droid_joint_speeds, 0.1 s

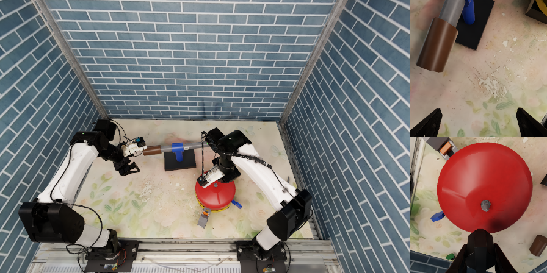R joints 36 93 96 -92 1 -84, 229 -146 214, 3 0 -100, 87 50 3, 30. L joints -1 86 83 -73 21 55, 300 237 204, 21 -36 -91, -86 -51 1, 86. Camera -108 -59 899, 63 -1 -78, 0 -100 2

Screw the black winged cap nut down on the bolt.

[0.05, -0.01, -0.02, 0.03, 0.00, -0.09, 1.00, 0.00, 0.00, 0.00, 0.00, 0.00, 0.00, 0.06]
